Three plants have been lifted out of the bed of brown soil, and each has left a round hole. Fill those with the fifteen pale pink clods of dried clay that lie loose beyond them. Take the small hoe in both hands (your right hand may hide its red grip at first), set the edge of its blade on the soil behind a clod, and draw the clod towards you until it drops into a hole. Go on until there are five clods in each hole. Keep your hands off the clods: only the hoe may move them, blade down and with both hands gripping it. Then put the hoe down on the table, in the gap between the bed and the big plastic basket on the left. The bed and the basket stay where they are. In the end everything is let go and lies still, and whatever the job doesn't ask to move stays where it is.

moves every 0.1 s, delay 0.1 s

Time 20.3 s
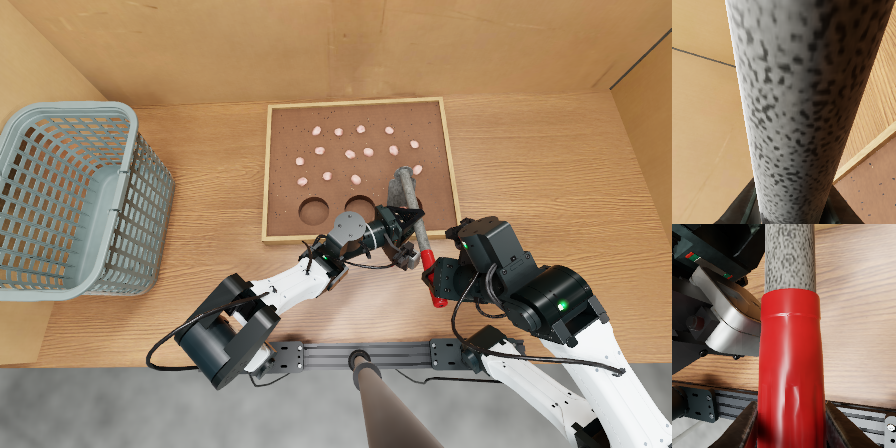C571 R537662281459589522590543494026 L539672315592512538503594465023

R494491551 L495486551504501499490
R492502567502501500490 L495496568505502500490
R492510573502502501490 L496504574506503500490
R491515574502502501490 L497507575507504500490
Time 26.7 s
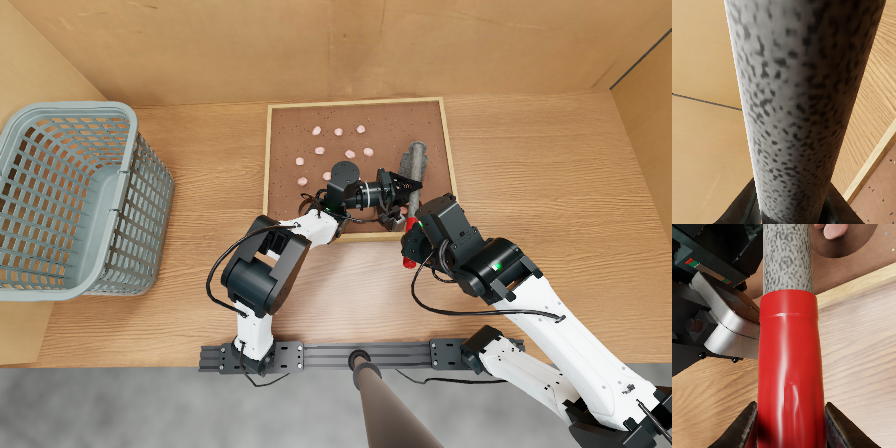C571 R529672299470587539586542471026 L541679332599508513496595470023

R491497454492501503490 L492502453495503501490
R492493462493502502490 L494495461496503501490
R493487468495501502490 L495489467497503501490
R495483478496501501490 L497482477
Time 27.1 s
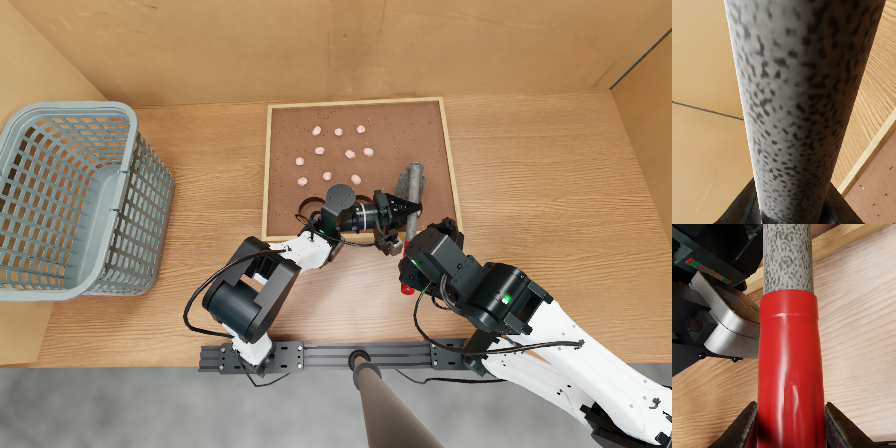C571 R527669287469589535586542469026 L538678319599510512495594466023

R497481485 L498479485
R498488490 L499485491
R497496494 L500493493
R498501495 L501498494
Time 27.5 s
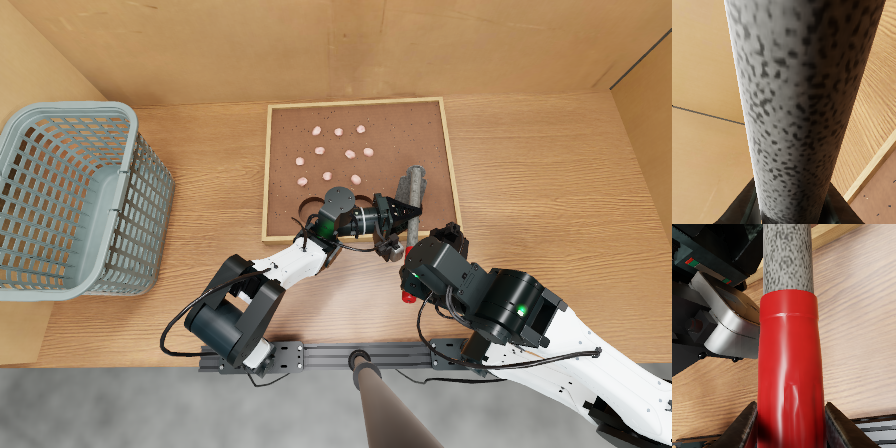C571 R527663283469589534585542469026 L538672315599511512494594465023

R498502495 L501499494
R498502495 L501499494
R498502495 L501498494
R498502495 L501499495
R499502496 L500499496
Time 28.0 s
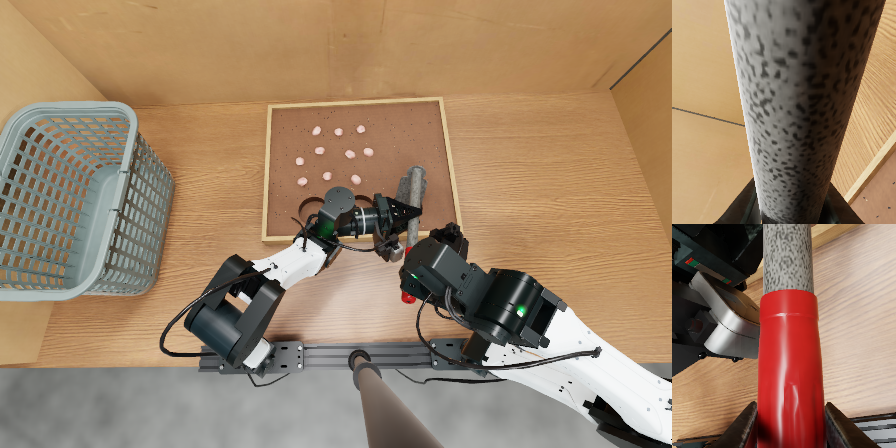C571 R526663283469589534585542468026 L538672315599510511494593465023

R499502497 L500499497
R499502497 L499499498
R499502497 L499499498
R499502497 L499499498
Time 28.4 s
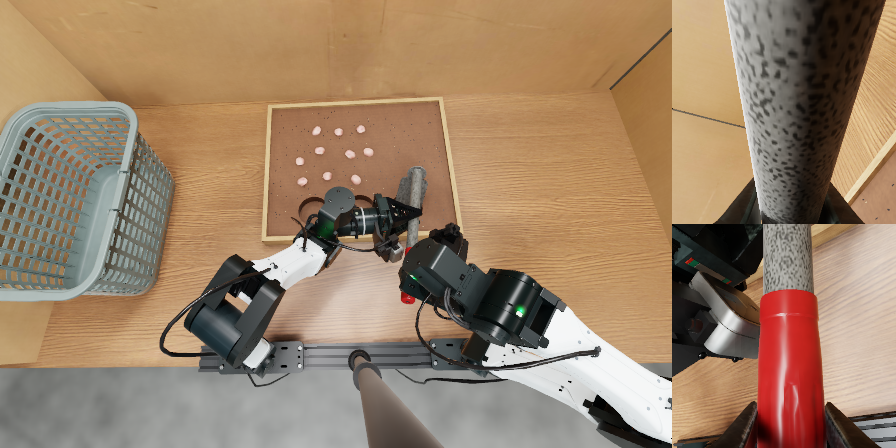C571 R526663283469589534585542468026 L538672315599510511494593465023

R500502498
R500502498
R500502498
R500501498
hold
L501498499
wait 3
R497494502 L497491503
R495486505500498500490 L494484506501499499490
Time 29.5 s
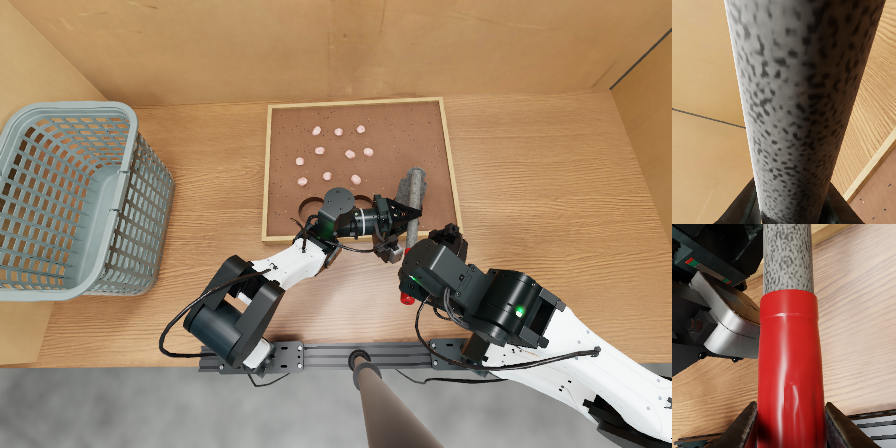C571 R526662282469589533585542467026 L537672314599511511494593464023

R485487518501494500490 L481482520503496499490
R477491531503491500490 L469484535505492499490
R472499543504485500490 L459489549507488500490
R473503549506482500490 L455492555508484500490
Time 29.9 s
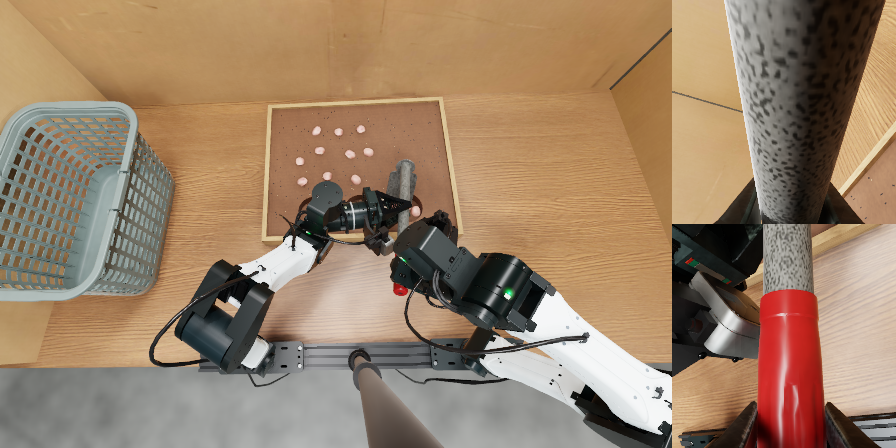C571 R522659286468590531587541471026 L532670318598510515496593463023

R475506550506481500490 L456494557509483500490
R476508550506482500490 L459496555508485500490
R481515542504488500490 L470505545507490500490
R485522533503492500490 L479513535505494500490
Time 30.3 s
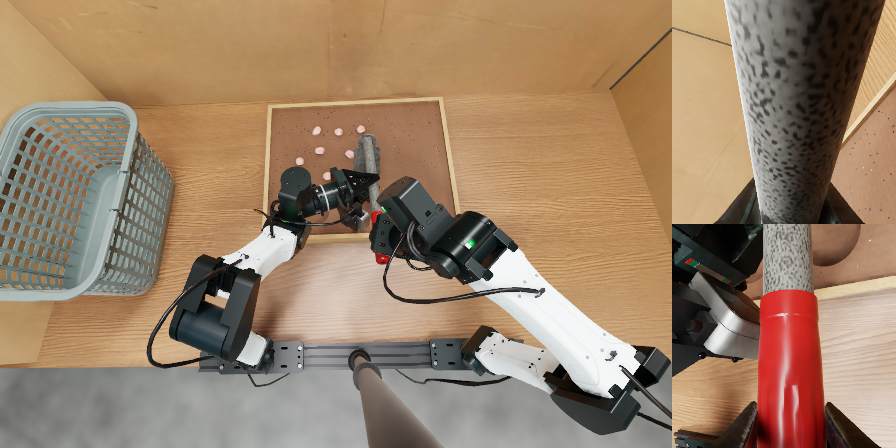C571 R512661302462588529590542492026 L515669336593509536503595468023

R491526520501496501490 L490519522503498500490
R496529512 L497523514
R499530506 L501527507
R499531502497500501490 L503528503
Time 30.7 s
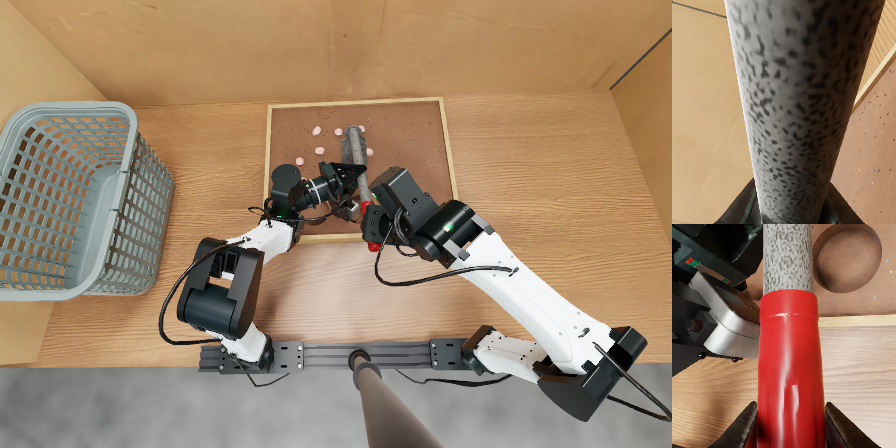C571 R509667309461587530591542499026 L510674343591507541506596472023

R500528496497500501490 L503526496
R501525490496500501490 L503524491
R503517481495501501490 L504516482498502501490
R504510474495501501490 L506510475498502501490
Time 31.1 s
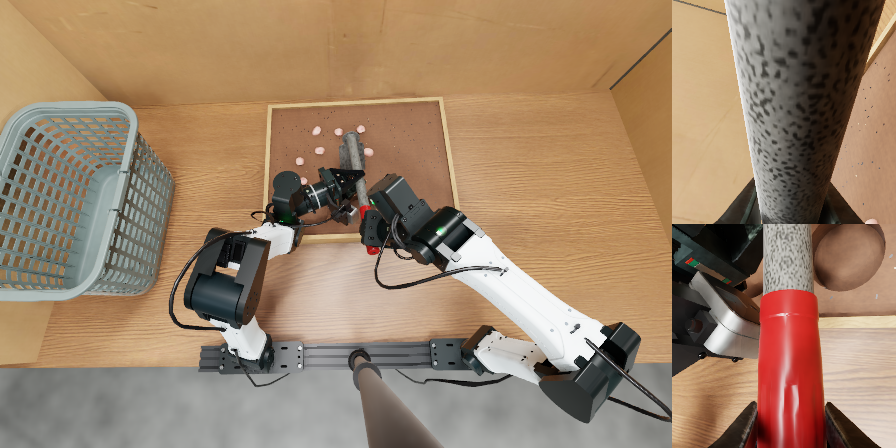C571 R508673308460587530591542500026 L509680342590506542506596473023

R506506464494502501490 L508508464496502501490
R508503457493502501490 L509507457495502501490
R508502455494502500490 L509506454494502501490
R508501455494502500490 L508505455494501501490
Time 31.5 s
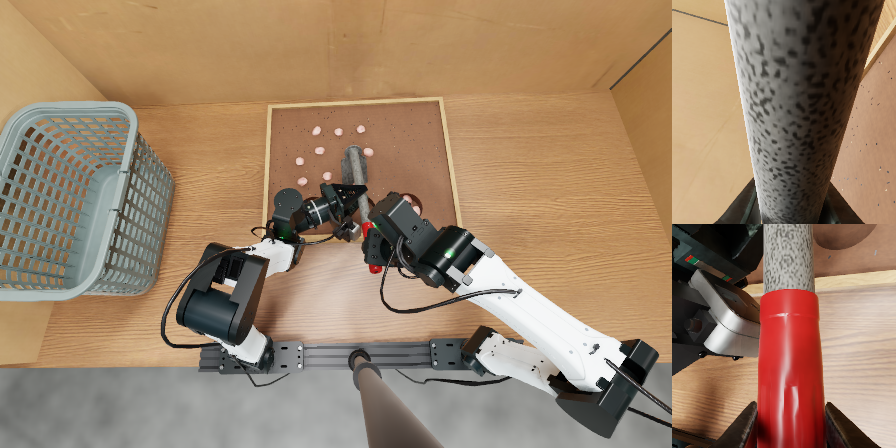C571 R509672297460588526591542499026 L510679331591507542506595471023

R507499460495502500490 L507502460494501501490
R506497465496501500490 L506499465495500501490
R505490475497501500490 L505491475497500501490
R504484482 L504483482
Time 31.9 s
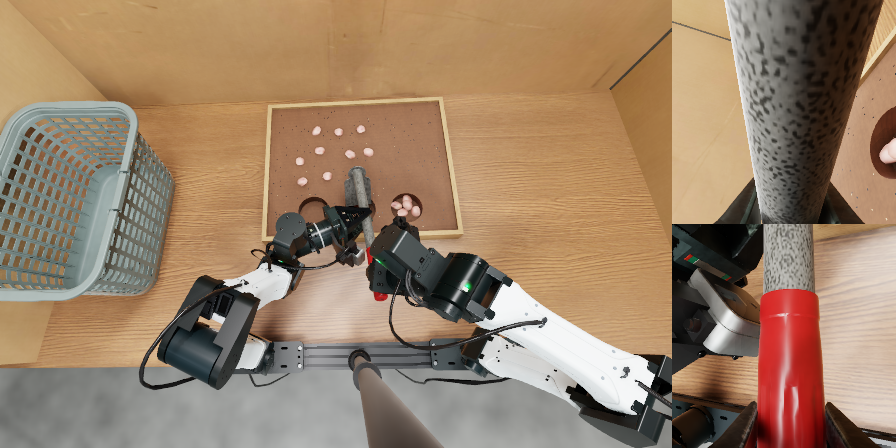C571 R511669283459589522591542496026 L512678317591509541506594466023

R501475496 L502474495
R500472505 L501470504
R495479530503501500490 L497474531
R492488551504501500490 L494481552504500501490
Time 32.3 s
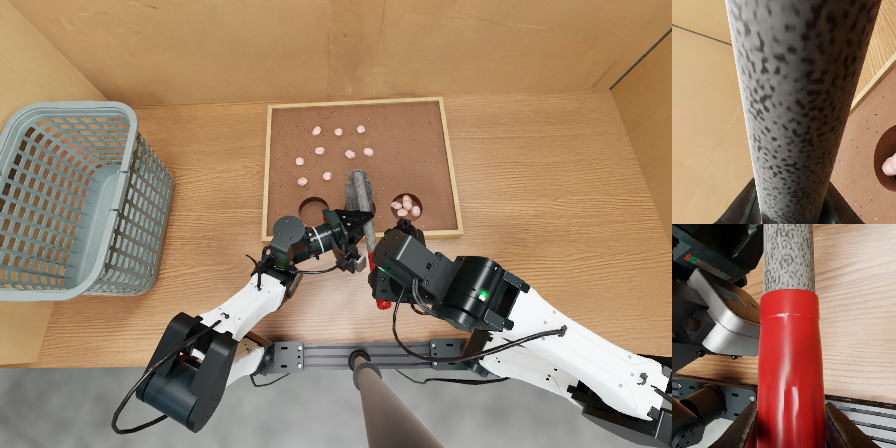C571 R511660281459589520590542496026 L512670315591510540506593464023

R488501570505500500490 L489492571505500501490
R487509578506500500490 L487500579505499501490
R486514581506499500490 L487504582506499501490
R487515581507499500490 L487504583506499501490
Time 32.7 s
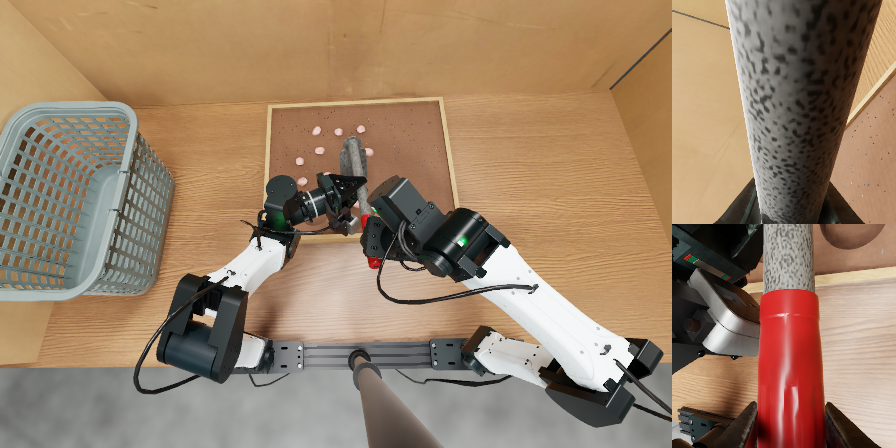C571 R507659301459588524590543497026 L509668336591508540505595469023

R487515582507498500490 L486504584507499501490
R487515582507498500490 L486504583506498501490
R487517576505498500490 L487508577505498501490
R488518570504498500490 L488510571504498501490
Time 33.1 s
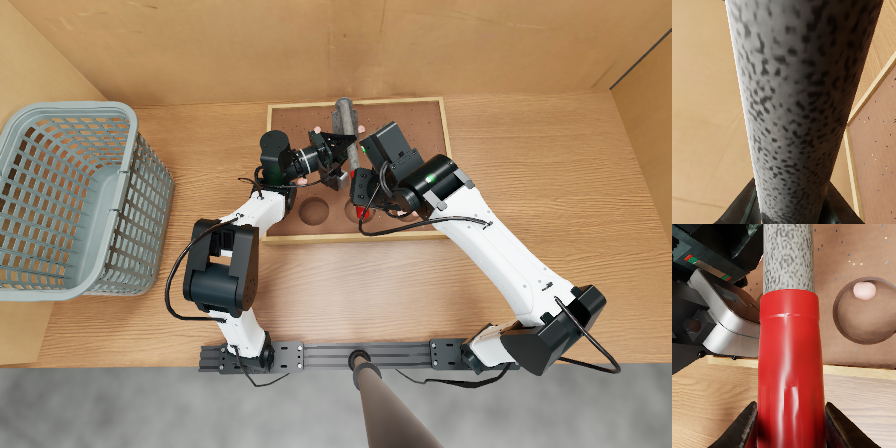C571 R503663327459586530590543500026 L504669362591506541505597475023

R492523553503499501490 L492517553502499501490
R494528539 L494523540
R497531523 L498527524
R499532515 L499529516
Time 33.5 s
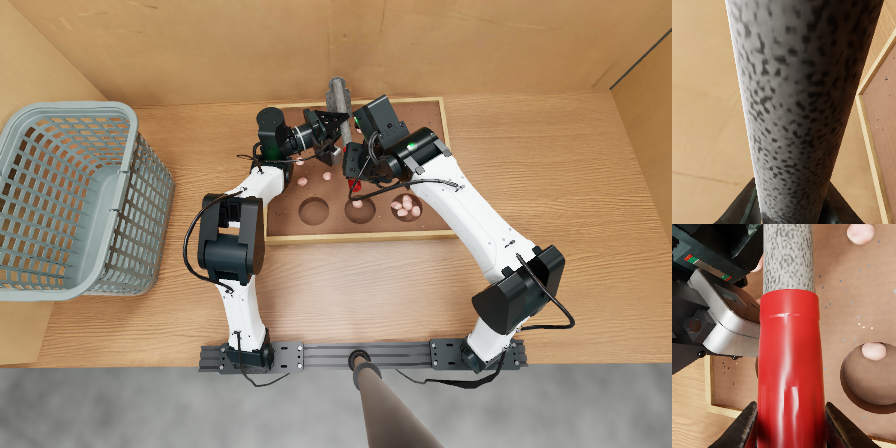C571 R500668342458585532590543502026 L501673377591505542505598479023

R501533508 L500530510
R502534505 L501532507
R504530498 L503529499
R505525491 L504525492
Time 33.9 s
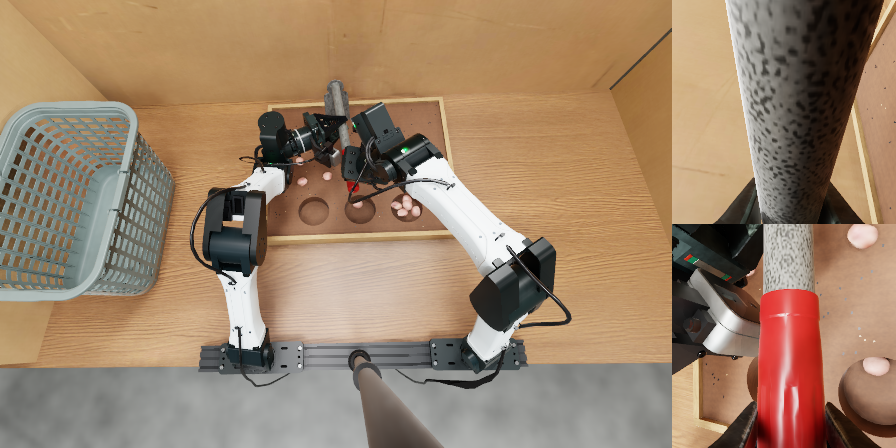C571 R499675344458584533590544504026 L499679379590504543505598480023

R508517481497500500490 L507518482497499500490
R510510473 L509510474497499500490
R513505462496500500490 L512508462495499500490
R514503456496500500490 L513507456494499500490
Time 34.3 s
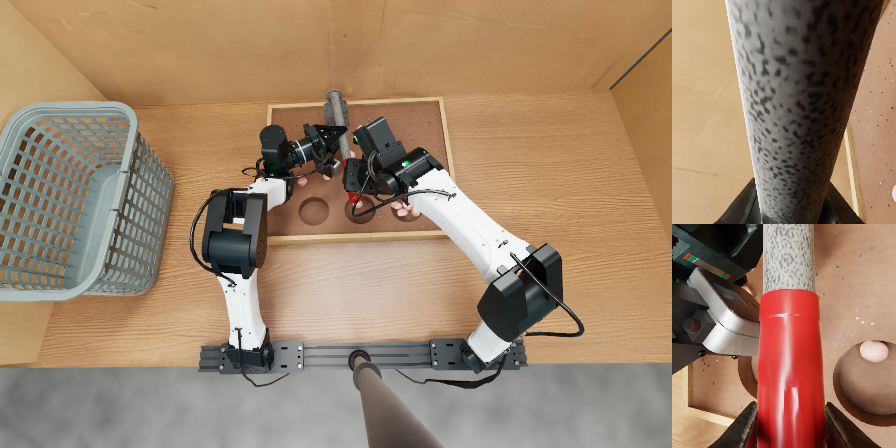C571 R500678338457585532590544506026 L500682373589504545506598481023

R515502453496500499490 L513507453493499500490
R515501453496501499490 L513506452493499500490
R515501453497500499490 L513506453493499500490
R516502454497500499490 L513506453494498500490
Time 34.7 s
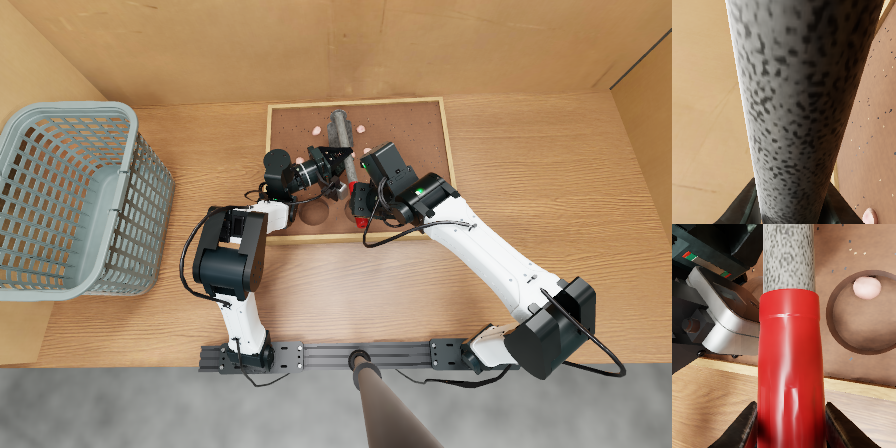C571 R503676322456586527590544506026 L503681357589505546506597478023

R516501454497500499490 L513506454494498500490
R516500455497500499490 L513505455493498500490
R516499457497500499490 L512505456493497500490
R515499457497499499490 L511505457493497500490
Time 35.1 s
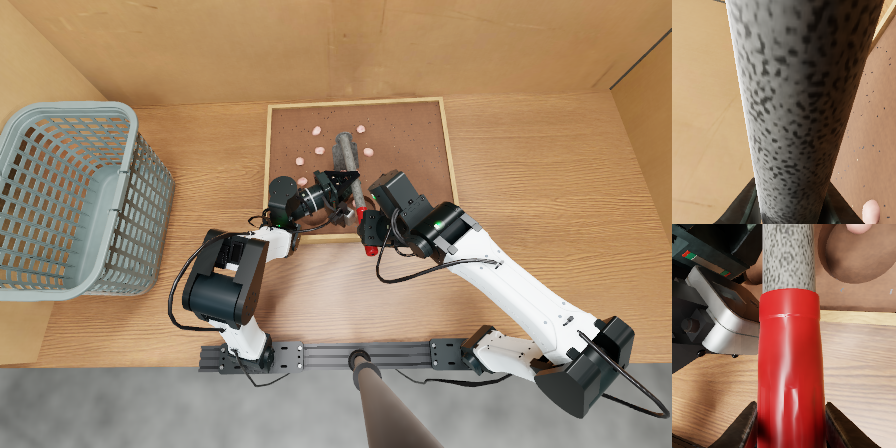C571 R508674306456587523590544505026 L507680341588506547507597475023

R515499458497499498490 L511505458493496500490
R515499459498499498490 L511505458493496500490
R514497463498499498490 L510502462493496500490
R513495468 L509500467494496500490
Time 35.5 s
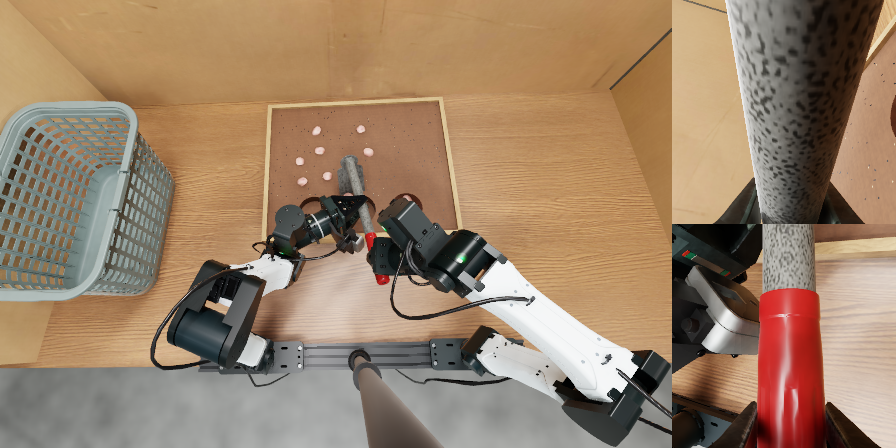C571 R512671291457588517590543505026 L510679325587507548508595470023

R510492475500500499490 L507495475495497501490
R508489480 L506491480496498501490
R506485489 L503487489497498501490
R504482496 L502484496497497500490
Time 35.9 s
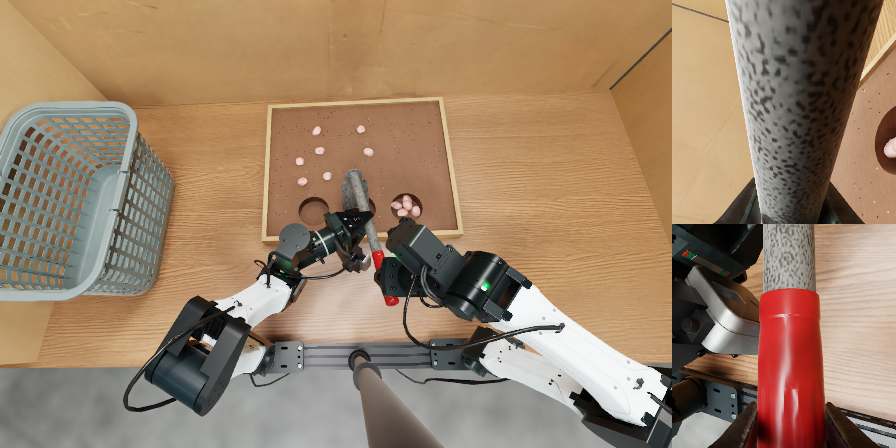C571 R515667281456589515590544505026 L513675315587509549508595468023

R503488501 L501490501498497500490
R502494505503501498490 L501495504
R502499506503501498490 L501499506
R502500506503501499490 L501500507
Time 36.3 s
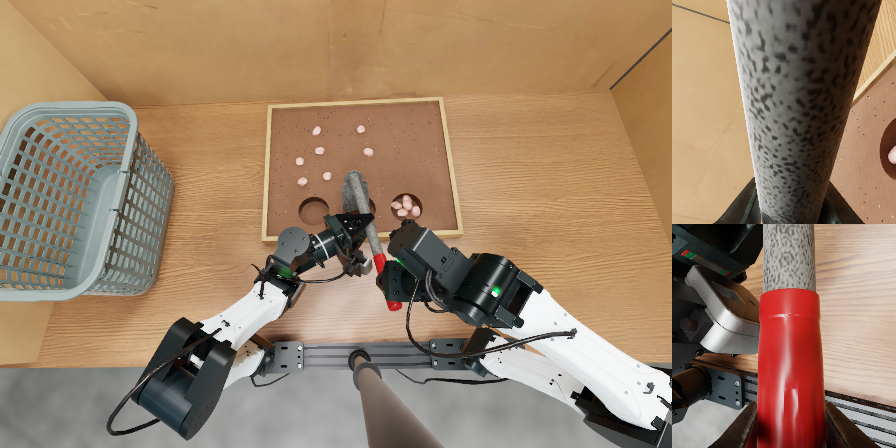C571 R515663279456589514590543505026 L513672313587509549508594468023

R502500506503501499490 L501500507
R502500506503501499490 L501501507
R502500506503501499490 L501500507
R502500506 L501500506
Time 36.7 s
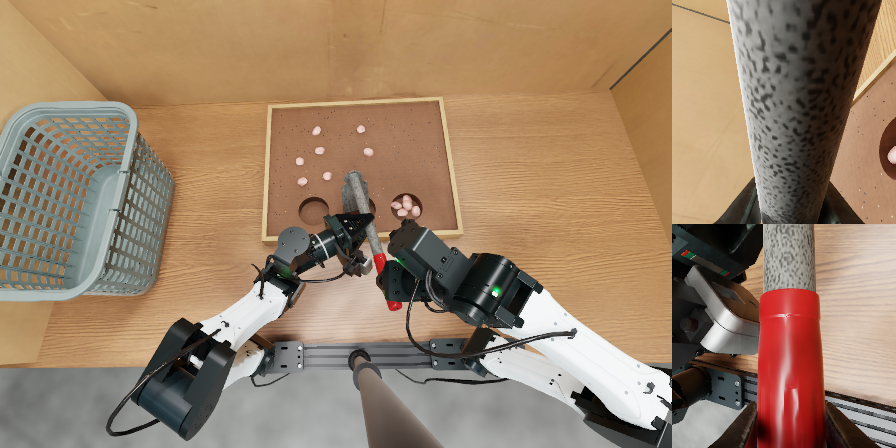C571 R515663279457589514590543506026 L513672313587509549508594467023

R501501505 L501500506
R501501504 L500501505
R501502503 L501501504
R500502502 L500502502
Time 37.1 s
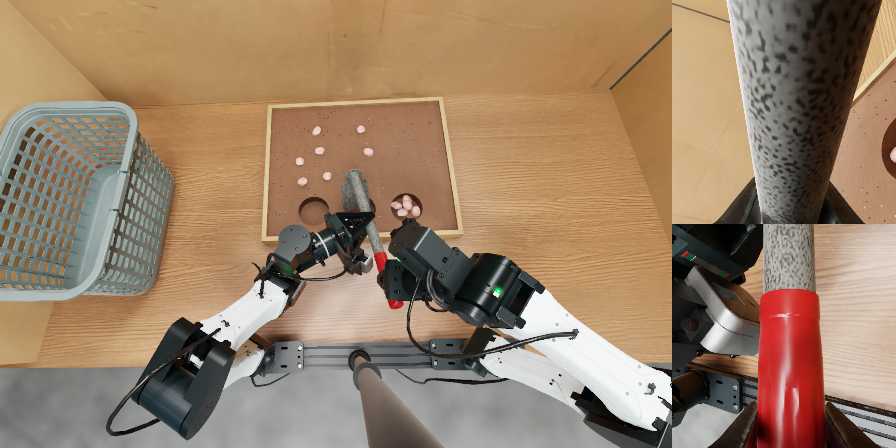C571 R516663280457589516590543506026 L513671314586510549508594468023

R500502501 L500502502
hold
hold
hold
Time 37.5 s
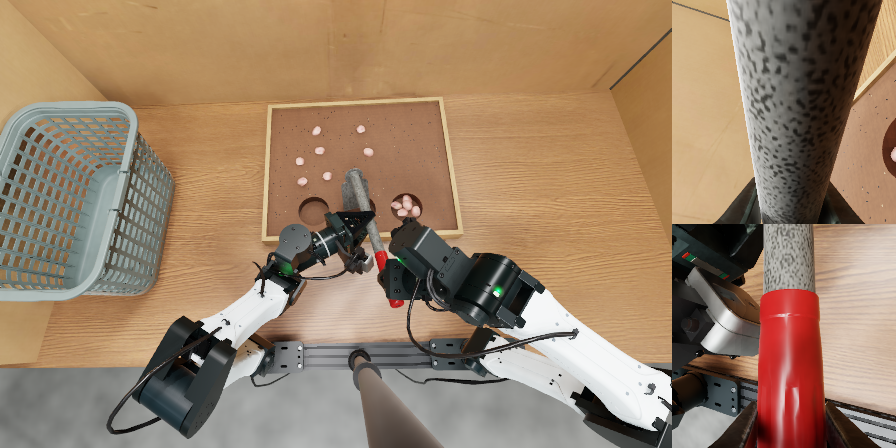C571 R516663280457589517590542507026 L513671314586510550508594467023

hold
hold
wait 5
R499493503 L500492504
R499486508 L500485508
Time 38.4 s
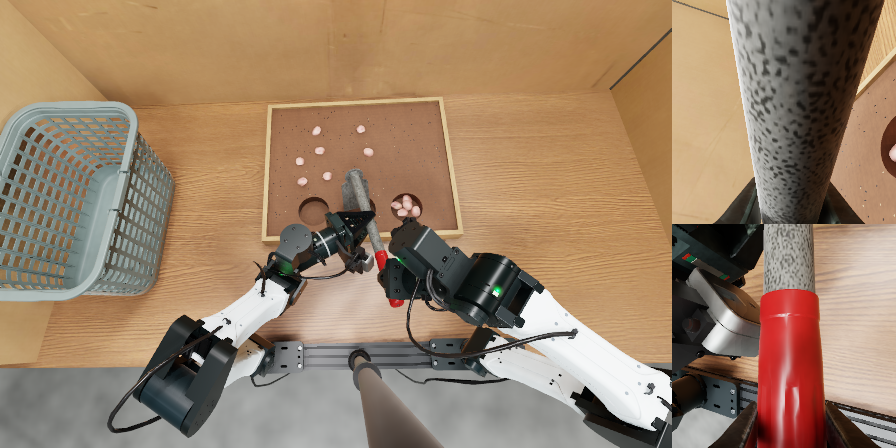C571 R516663281458589517591542506026 L513672315586510550508594467023

R498484529501503500490 L501481530501503499490
R497485548503504501490 L502479549505505499490
R493494565505506501490 L502485565506509499490
R490500570505507501490 L500491570507512499490
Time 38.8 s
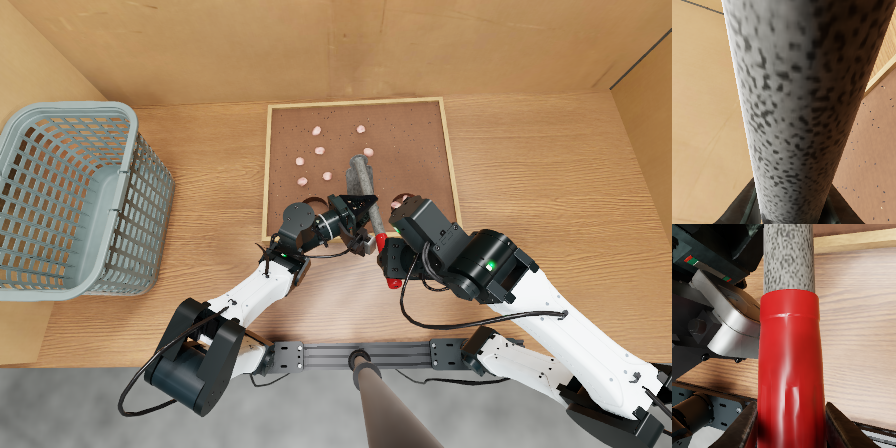C571 R516661292459589520591541501026 L515670326587512548506594466023

R486503573506509501490 L499493572508513499490
R484505573506509501490 L498494572508514499490
R484504573506509501490 L497493572508514498490
R483504574506509501490 L496494572507514498490
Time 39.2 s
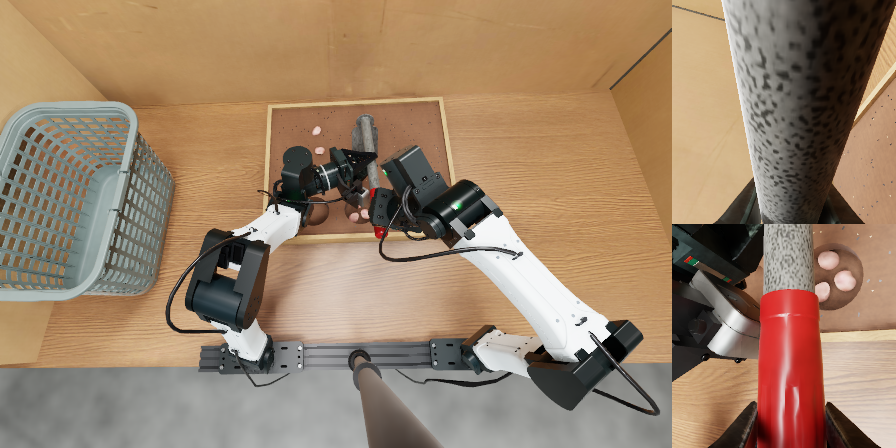C571 R512664318463588531591541493026 L516671352592508537503596472023

R485506567504507502490 L496497564506512499490
R487506560503505502490 L495500557504510499490
R490511542502502502490 L495506540503507499490
R491515529 L494510527502505499490
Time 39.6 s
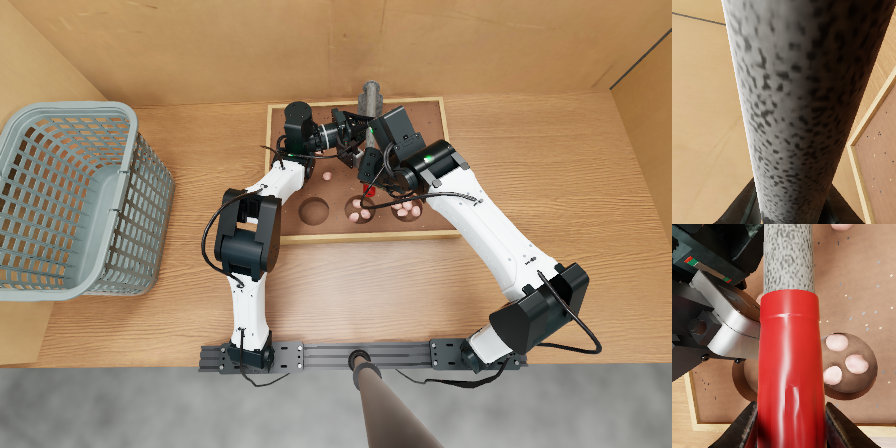C571 R509669341467586539590541486026 L517673375596506528501597477023

R492517514 L493514513501504499490
R493517506500498503490 L493515505501503499490
R494519500499498503490 L493517500
R494520497498498503490 L494519497
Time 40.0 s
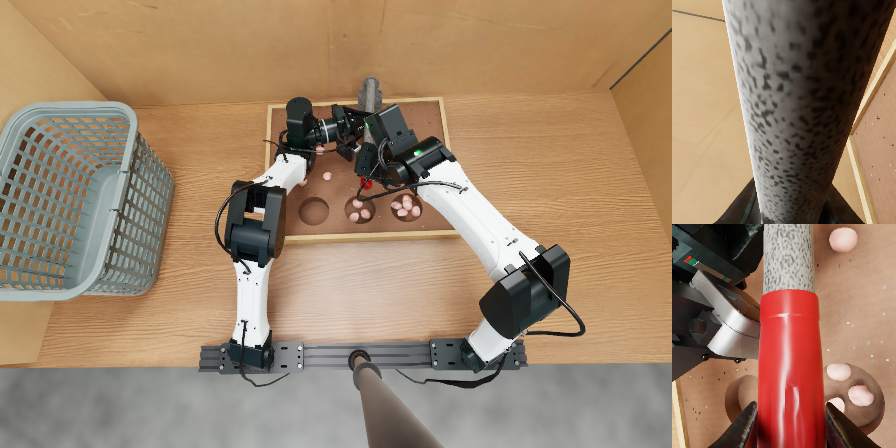C571 R509675347468585541590541486026 L516679381596505527501598479023

R494515489498498503490 L494515489499503500490
R494511483497498503490 L493512482498503500490
R494505471495499503490 L494509470496503500490
R494501462494499503490 L493507460494503501490
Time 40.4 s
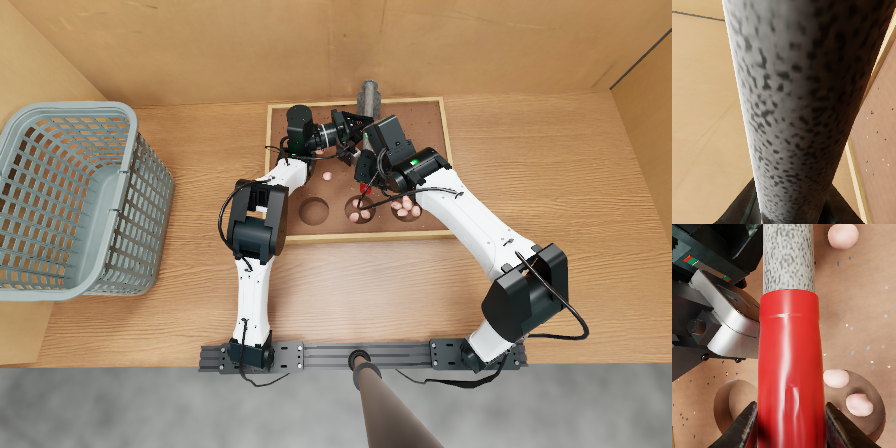C571 R508680346468585543591541488026 L516683380596503528502598483023

R495497452494499504490 L493506451493503501490
R496496446494499503490 L494505446492503501490
R497494443493500503490 L495504442491503501490
R497493443494500503490 L495503441491503500490
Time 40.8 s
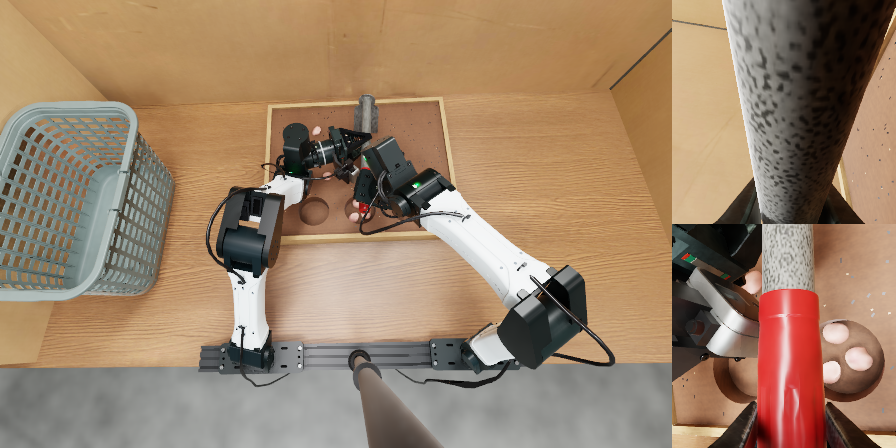C571 R507679333466585540590541488026 L514682367595504529502598482023

R498493443494500502490 L495503441491502500490
R498493443494500502490 L495503442491502500490
R498491444494500502490 L495502442490502500490
R498491445494500502490 L495501444490502500490
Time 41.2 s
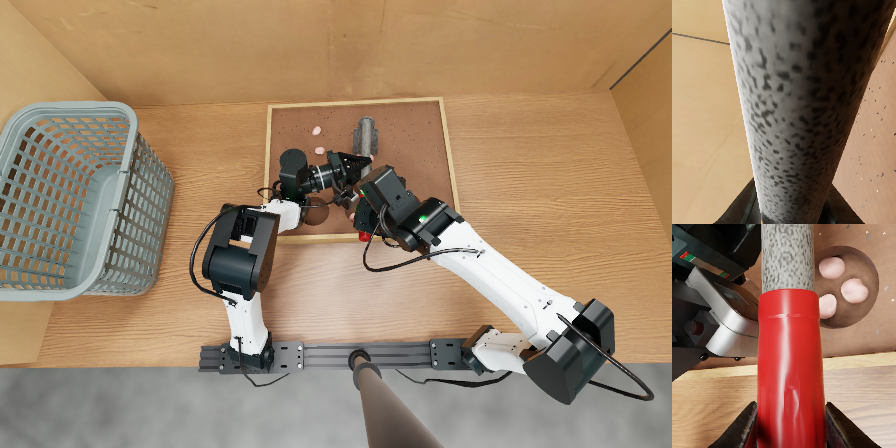C571 R507678316465587536590541487026 L513682350595505530502598479023

R498490446494500502490 L495501444490502500490
R499490447494500501490 L495501445490502500490
R499490448495500501490 L495501446490502500490
R499491449495500501490 L495501446490502500490
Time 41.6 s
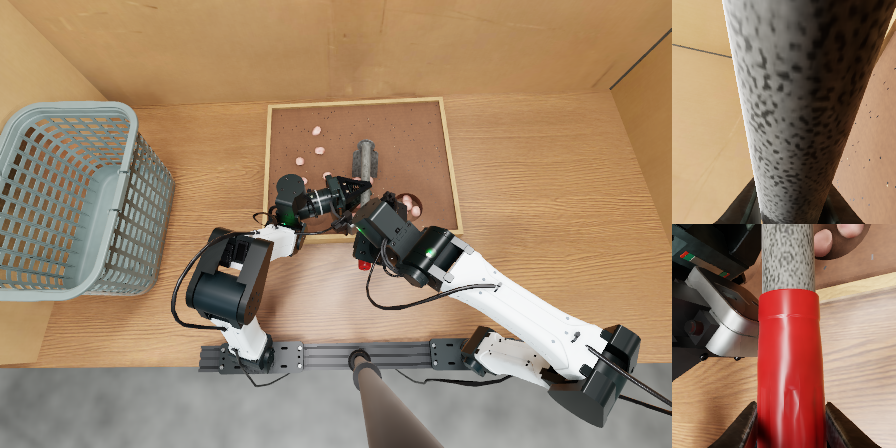C571 R506675299465588531590541485026 L513681334595506529501597475023

R499489453495500501490 L495498450490502500490
R500487457495501501490 L495495455491501500490
R500481466497500501490 L496488464492501499490
R500476473 L496481471494501499490
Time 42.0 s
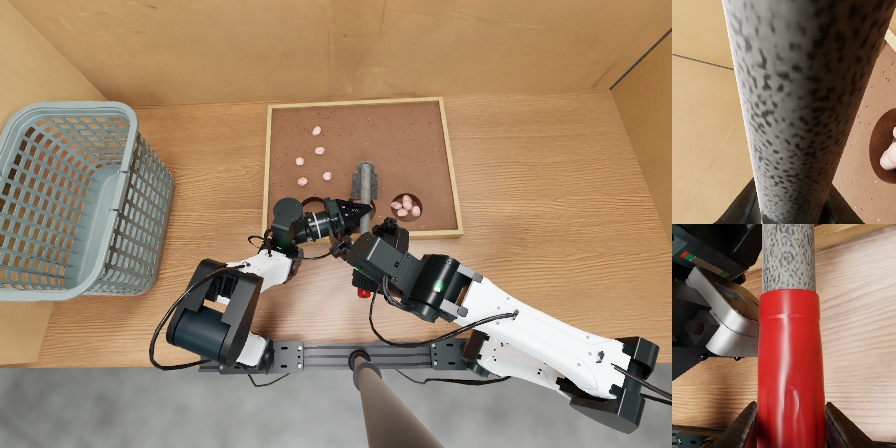C571 R505672285464589527590541483026 L512679319595509528500595470023

R500468484 L495472482496501498490
R499464492 L494466490497501498490
R487469510502497500490 L482469508498499498490
R476474526503496500490 L470472525500498498490
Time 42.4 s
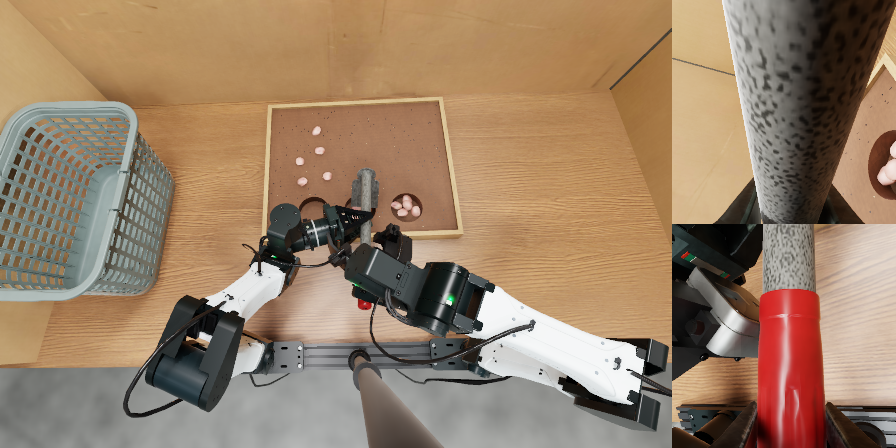C571 R505664281464590525589541482026 L511672314595511528499594467023

R466486542505492500490 L455482543502495498490
R462495551505490500490 L449489551502493498490
R461502555504489501490 L447497555502492498490
R461504555504488501490 L446498555502491498490
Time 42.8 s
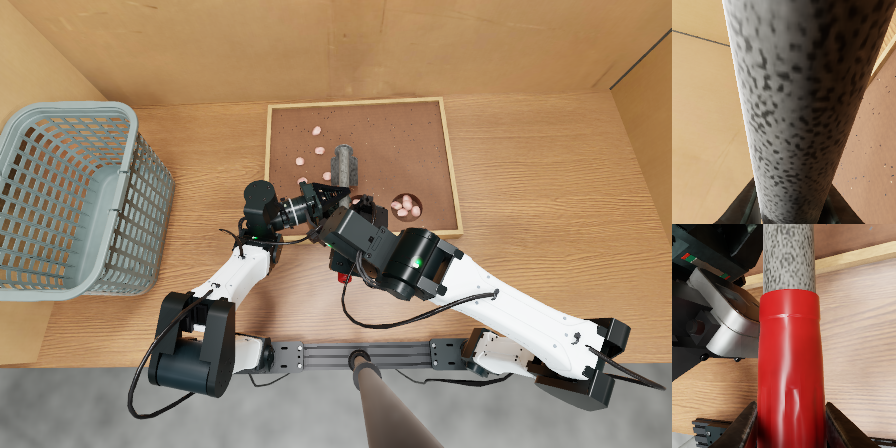C571 R494661294463589527591541490026 L498668329593509535502595470023

R461503556505488501490 L447497556503492499490
R459502556505488502490 L446496556503492499490
R463506549504490502490 L452500548502493499490
R467510541502491502490 L458505539501495498490
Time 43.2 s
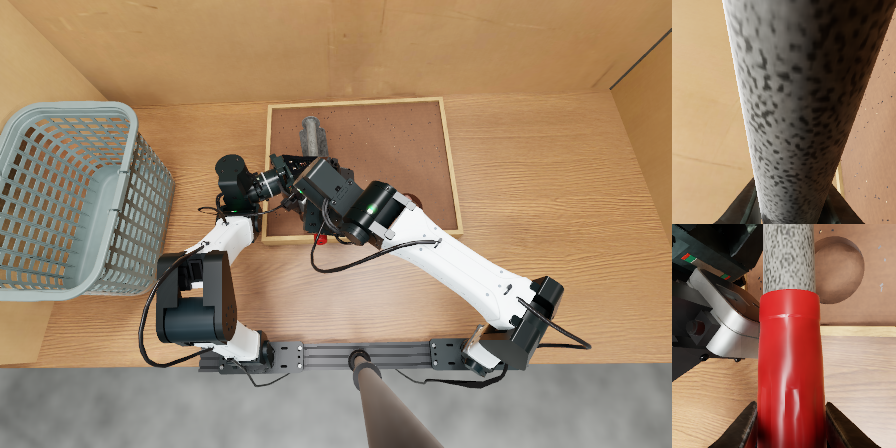C571 R481664314460587527591541502026 L482670349589507545505597475023

R477515526501494501490 L471512524499497498490
R483518517500495502490 L479516515
R490519507499497502490 L488517505
R494521502499497502490 L492519501
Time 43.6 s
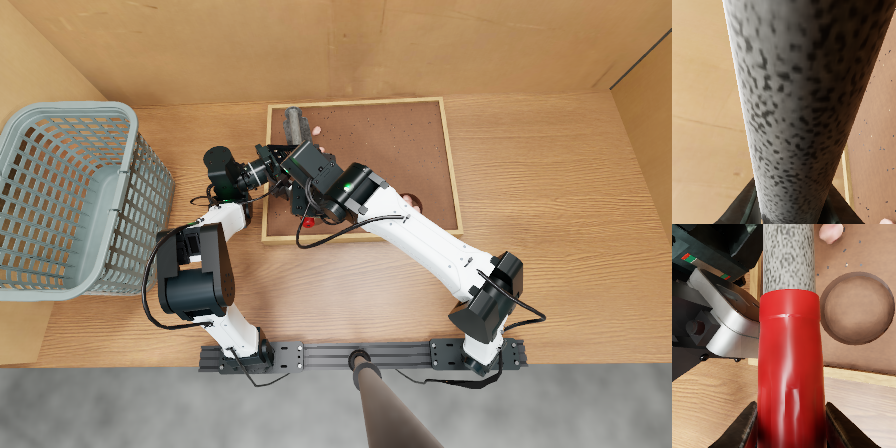C571 R474670323459587527591541507026 L473675358586506550506597478023

R496522497 L494521496497501498490
R498522493498498501490 L496522493497502498490
R502514484497498501490 L500515483496501498490
R506506477496498501490 L503508475495501498490
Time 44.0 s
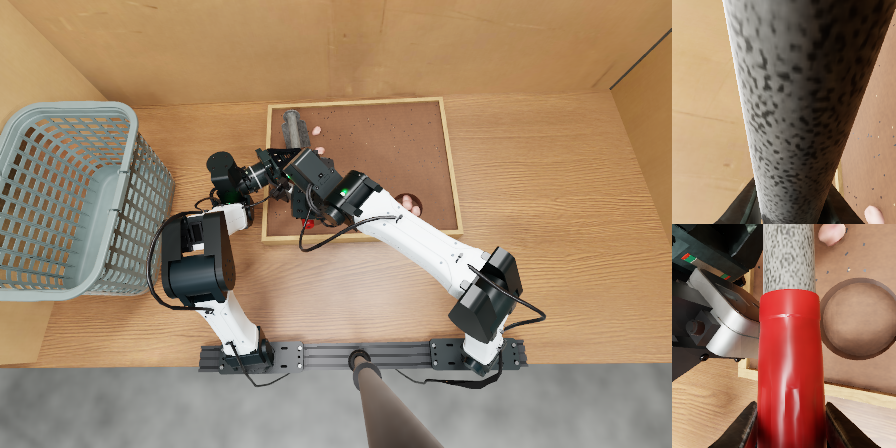C571 R473677324458586528591541509026 L472681360586505551506598480023

R510499466495497501490 L507503463494500497490
R515496457494496501490 L509502455492498497490
R518493452493496500490 L512501449491498497490
R520491450493496500490 L513500447490498497490
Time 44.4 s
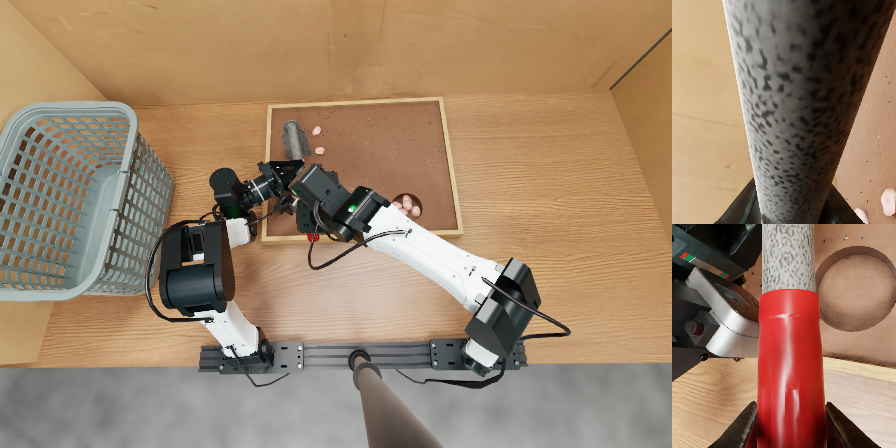C571 R476678317457586527590541512026 L473682352584505554507598481023

R520491450493496500490 L514499447490498496490
R520491450493497500490 L515499447490498496490
R520491451494497499490 L515499448490499496490
R519491451494497499490 L515499448491499496490
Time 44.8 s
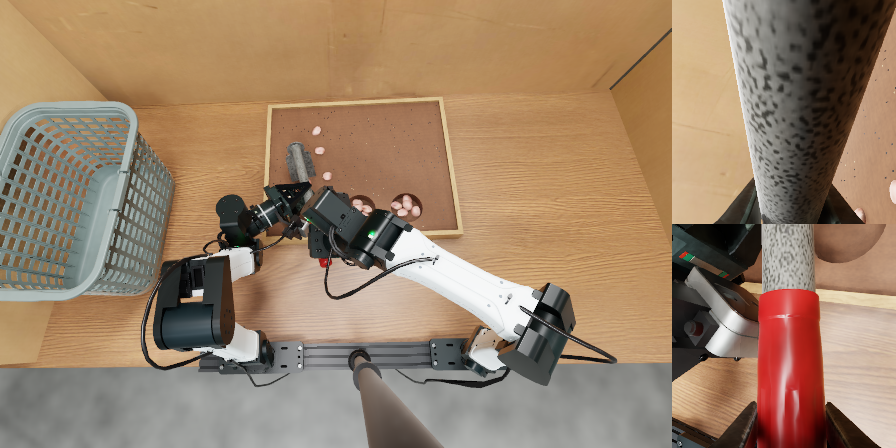C571 R483675300456588519590541514026 L479681335581507558508597476023

R517489455495498499490 L513497452491499496490
R516487459495498499490 L512494456492500496490
R513483466496499500490 L509489464493500496490
R510481472 L507484470495501496490
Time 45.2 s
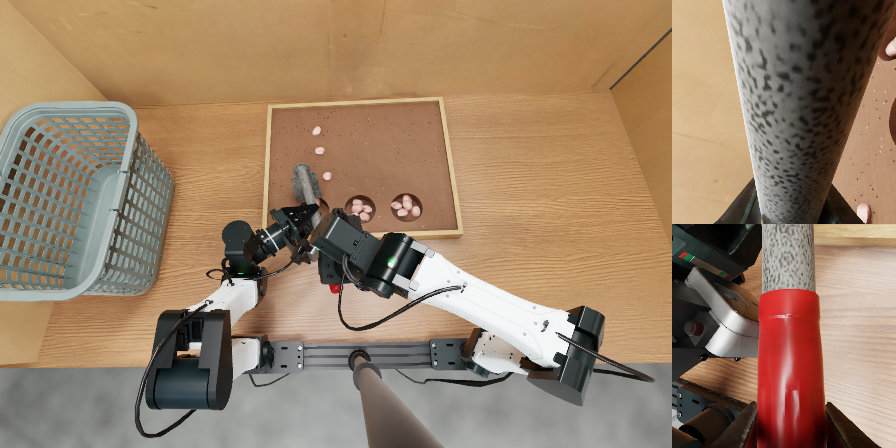C571 R488672288457589514590541514026 L483679323580509559510596472023

R507478481 L504480479496501496490
R504475488 L503477486497501496490
R503480493 L501482491497501496490
R502485497 L501486496498501496490
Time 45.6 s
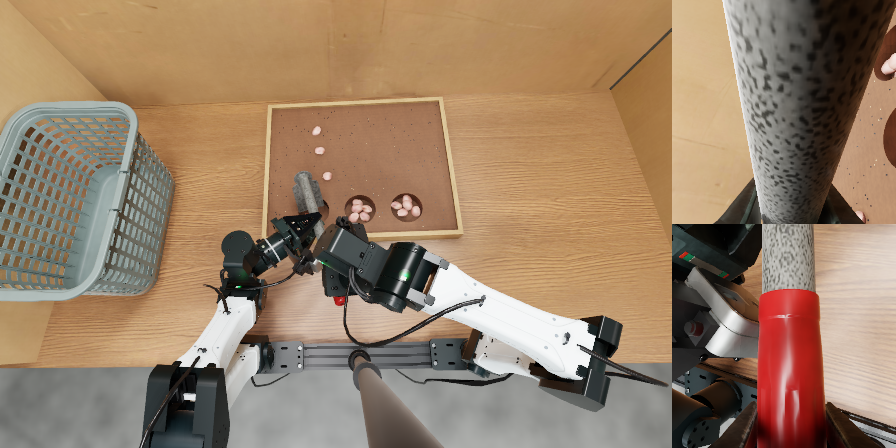C571 R490666281457590511590542514026 L485674315580511559510595469023

R501490499 L500490498498502497490
R501490499 L500490498498502497490
R501490499 L500490498499502497490
R501490499 L501490498499502497490
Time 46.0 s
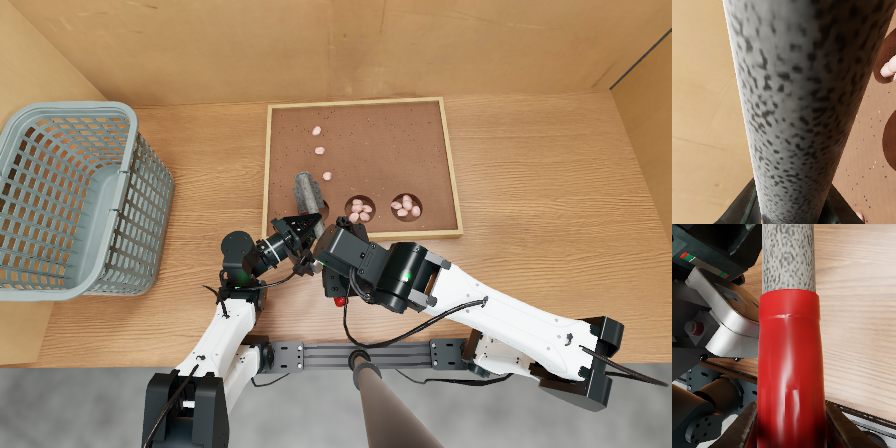C571 R490665281457590511590541514026 L485674315580511559510594468023

R501492499 L501492497499502497490
R500495499 L501495497499502497490
R500497499 L500497498498502498490
R500498500 L500498498498501498490
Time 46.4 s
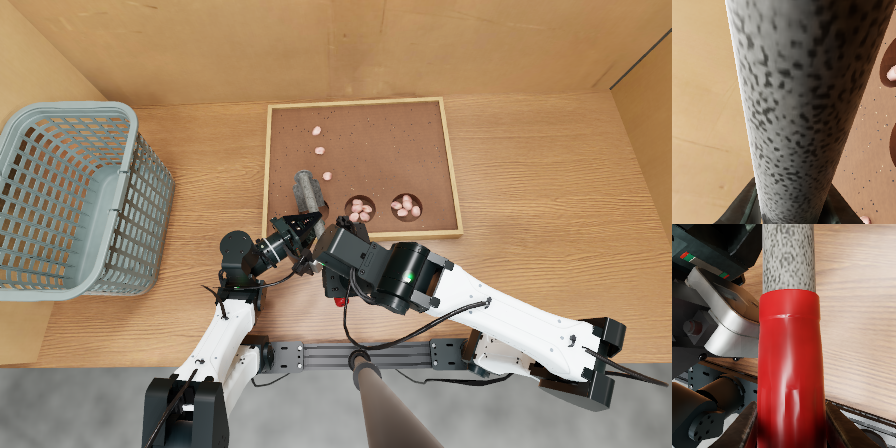C571 R490664281457590512590541514026 L485672315580510559511594469023

L500498498
L500498498
L500499499
hold
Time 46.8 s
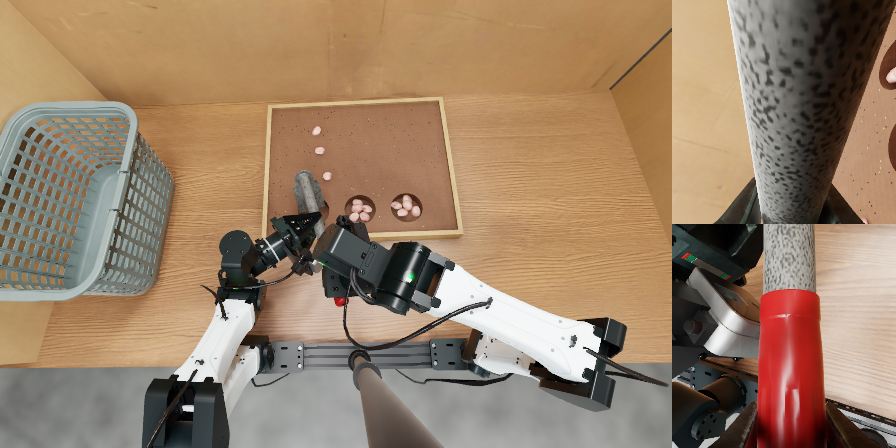C571 R490663281457589512590542514026 L485672315580510559512594468023

hold
hold
R501494503500501500490 L502492503501502500490
R501487507 L503484507
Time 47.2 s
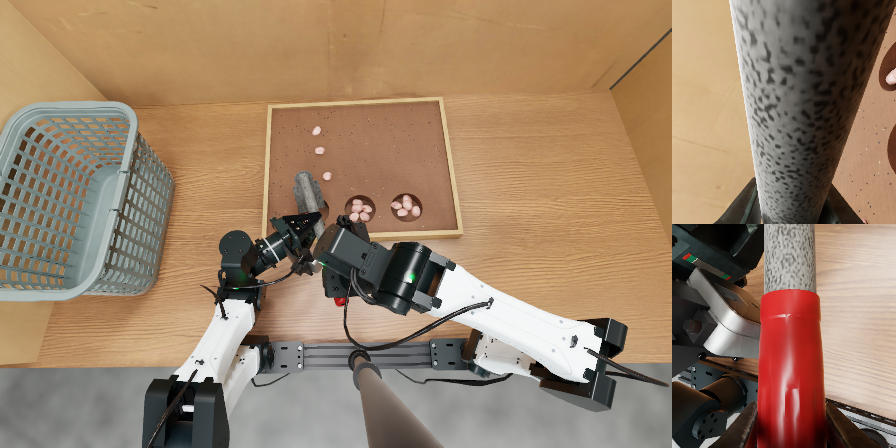C571 R490663281457589512590542514026 L485672315581510558512594467023

R496487524502510500490 L507483525503511500490
R489494540503517499490 L510488542504517501490
R479508556503526498490 L510502556504525502490
R471517562504531498490 L508510560505530502490
